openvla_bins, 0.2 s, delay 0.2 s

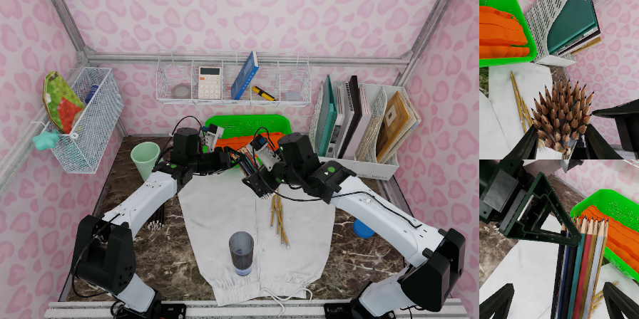R 46 33 753, -62 -1 79, 64 -60 49, 93. L -2 -1 804, 87 -8 48, 46 -23 -86, 48. Camera 876, -1 -64 -77

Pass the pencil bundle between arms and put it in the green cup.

142 160 138 113 147 145 195 103 117 115 132 96 128 13
